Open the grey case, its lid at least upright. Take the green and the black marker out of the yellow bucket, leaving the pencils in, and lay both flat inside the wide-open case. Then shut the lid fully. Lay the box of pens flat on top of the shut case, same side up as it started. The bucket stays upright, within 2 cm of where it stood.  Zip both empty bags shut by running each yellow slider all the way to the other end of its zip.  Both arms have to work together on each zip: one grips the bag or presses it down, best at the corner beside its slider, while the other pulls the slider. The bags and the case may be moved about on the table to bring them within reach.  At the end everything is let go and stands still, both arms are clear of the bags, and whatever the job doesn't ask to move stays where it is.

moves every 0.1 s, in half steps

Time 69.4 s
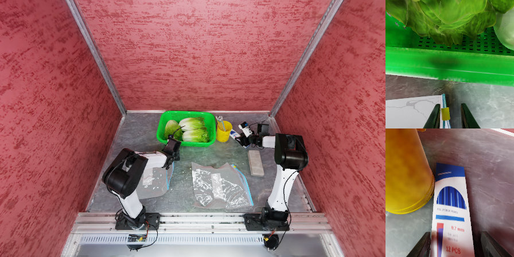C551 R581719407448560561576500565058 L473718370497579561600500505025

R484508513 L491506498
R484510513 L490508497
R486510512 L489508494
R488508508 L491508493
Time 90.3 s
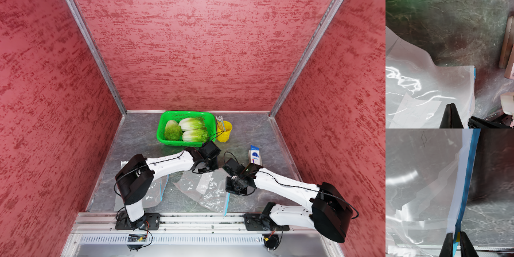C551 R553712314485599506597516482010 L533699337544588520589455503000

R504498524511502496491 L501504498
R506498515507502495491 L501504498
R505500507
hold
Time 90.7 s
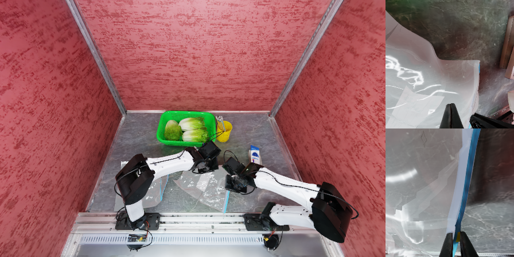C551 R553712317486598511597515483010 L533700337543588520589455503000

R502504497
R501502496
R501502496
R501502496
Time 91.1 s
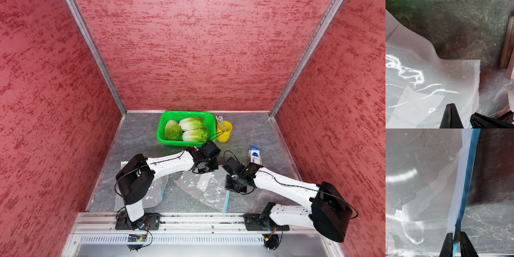C551 R554712317487599511597515483010 L533700337543588520589455503000

R501500496
R501500496 L501514476500502487500
L504530450499506476500
L502550443498506473500
L514540450501508470500
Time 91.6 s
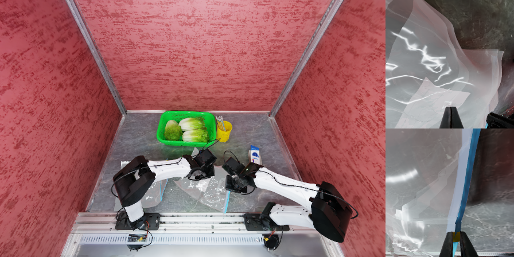C551 R555712316489599509598513482010 L529709331546587518588452504000

L521524473502506478500
R489496507503500505491 L507526478496504492500
R484496510505500509491 L501520480
R484496510505500509491 L491534475492504507500
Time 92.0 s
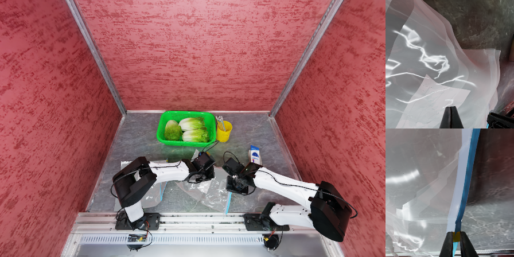C551 R556713316491599508598510481010 L531711331551584519585448503000

R484496510505500509491 L487542472490504510500
R484496510505498509491 L481550469487504513500
R484494510505498509491 L479546468489504514500
R484492510505498509491 L476552466486504517500
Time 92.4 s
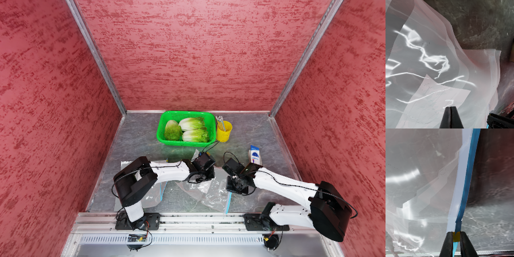C551 R556713316491599508598510481010 L531711331551584519585447503000

R484492510505498509491 L475558464485504519500
R484492510504498508491 L470562464484504520500
R484492508504498508491 L467566461483504522500
R484492508504498508491 L464572456480504525500
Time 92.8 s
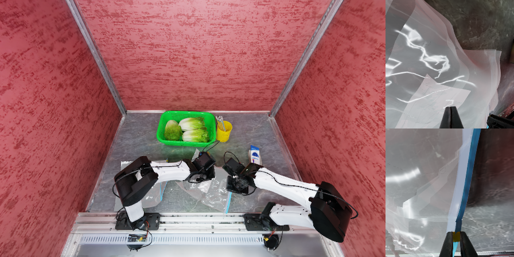C551 R556713316491599509598511481010 L531711331551584520585448503000

R484492508504498508491 L460576453479504527500
R485494509502498507491 L460574453479504527500
R487494507502498507491 L460574450480506525500
R485494506502498507491 L460574450480506525500
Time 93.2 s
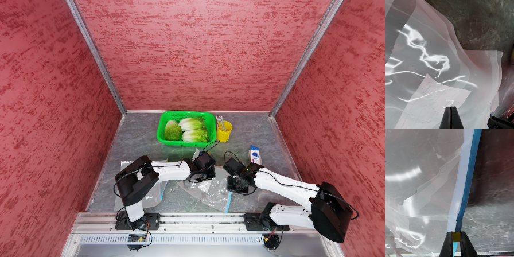C551 R556713316490599509598511481010 L532712332550584521586448504000

R485494506502498507491 L459574449479506524500
R485496506502498507491 L459574449479506524500
R485496506502498507491 L459574449479506524500
R485494506502498507491 L459574449479506524500
R485494506502498507491 L459574449479506524500
R489502488503504505491 L459572449479506524500
R494508469503510505491 L459572449479506524500
R487508452503514505491 L459574449479506524500
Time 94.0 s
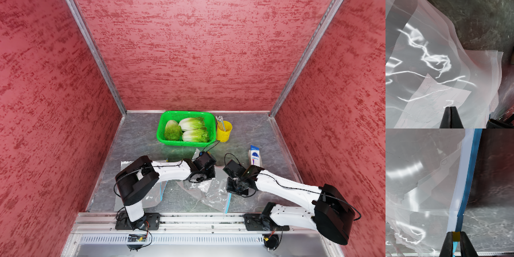C551 R555713314488599511597514480010 L532712332550584520586448504000

R485504442500520503491 L460572450479506524500
R486500440498524499491 L460572450480506525500
R487502439497528498491 L460572450480506525500
R490502441497524495491 L460570450479506524500
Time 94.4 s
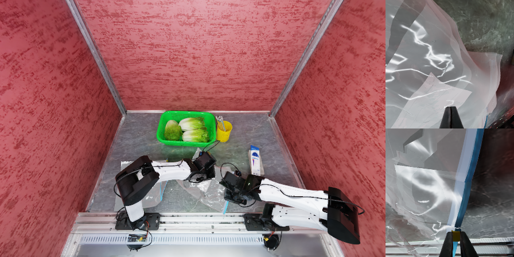C551 R551712304485598513596518476010 L531712332549585521586449504000

R496502441496520492491 L461572449480506522500
R502504440496516492491 L461572449480506522500
R503504441496516489491 L461570449480506522500
R514506457497514488491 L461570449480506522500
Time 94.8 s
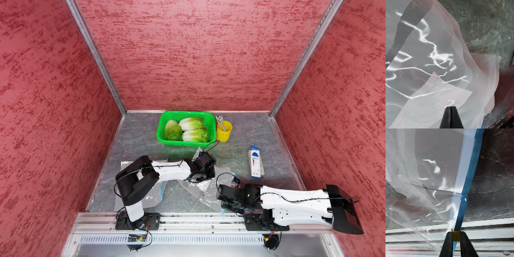C551 R546712296482597513594521474010 L531712332549585521586449504000

R517506462497514485491 L461570449480506522500
R521506468497514485491 L461570449480506522500
R522506469498512483491 L461570449480506522500
R524508476499512482491 L461570449480506522500
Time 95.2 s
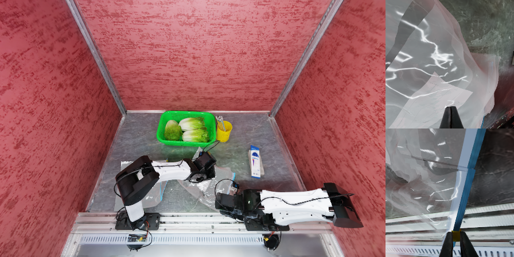C551 R543711290480597512594523474010 L531712332549585521586449504000

R528510481501512480491 L461570449480506522500
R530512485501512480491 L461570449480506522500
R531512486502512478491 L461570449480506522500
R531512486502512478491 L461570449480506522500
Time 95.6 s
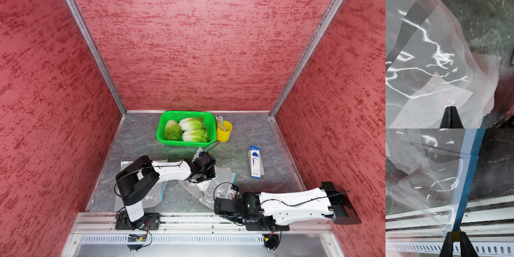C551 R542711288479597513593523472010 L532712332550584520586449504000

R531510484500510477491 L459570449480506522500
R534510489500506477491 L456570452479506524500
R537510491500504477491 L455570454480504525500
R539512496502502478491 L456570455481504523500
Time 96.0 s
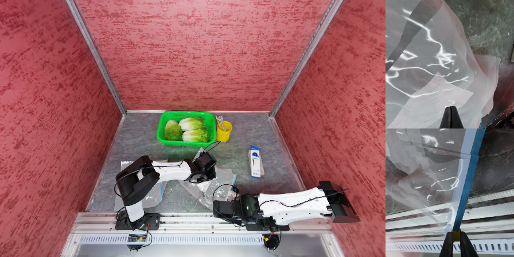C551 R541711286480597513592523469010 L532712331550584519585448504000

R539512496502502478491 L455570457481504523500
R539512496502502478491 L455570457481504523500
R539512496502502478491 L455570457483504525500
R540510498502502478491 L454570458483502525500
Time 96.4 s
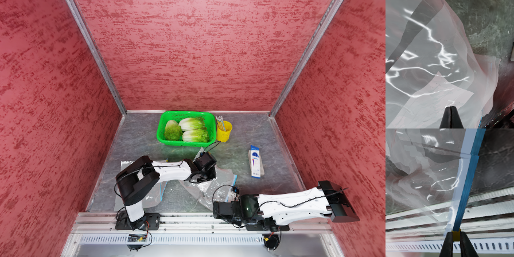C551 R541711286480597513592523468010 L533712330551584518585448503000

R541510500502500478491 L453570460483502525500
R543512501502498478491 L453570460483502525500
R542512502501498480491 L453570460483502525500
R539510503502498481491 L451570461483502525500
R539510503502498481491 L451570461483502525500
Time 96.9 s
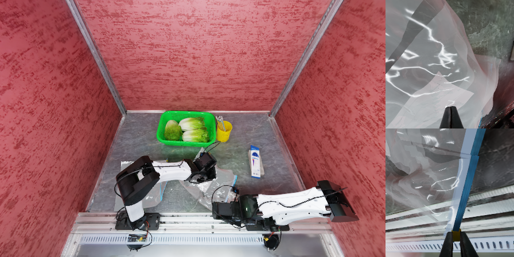C551 R541711286481597513592523468010 L533712330551584518585448503000

R539512503502498481491 L451570461483502525500
R537512501501498483491 L451570461483502525500
R537512501501498483491 L451570461484502526500
R534510502501500486491 L451570461484502526500
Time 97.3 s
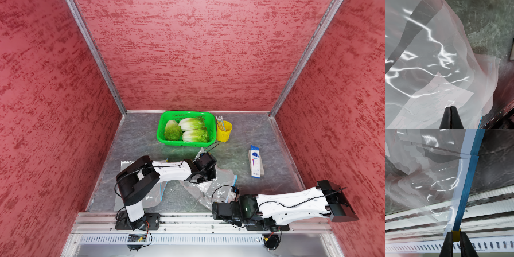C551 R542711286482598513593521469010 L533712330551584517585447503000

R532510502501500486491 L449570462483502528500
R529510502500502487491 L449570462483502528500
R524508501500502490491 L449570465484500526500
R505504504 L449568465484500526500
